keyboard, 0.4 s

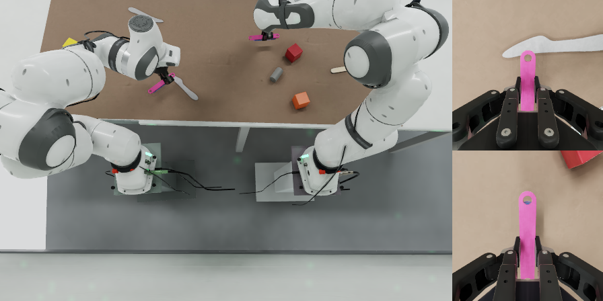R 175 959 727, 0 100 2, 10 2 -100, 21. L -246 973 525, -3 100 2, 66 3 -75, 21. Camera 1028, 1 97 22, 100 -1 0

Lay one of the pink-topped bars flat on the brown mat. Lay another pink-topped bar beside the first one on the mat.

R> a54 f7 w3 e2 x21 L> d31 r2 s8 e10 x21
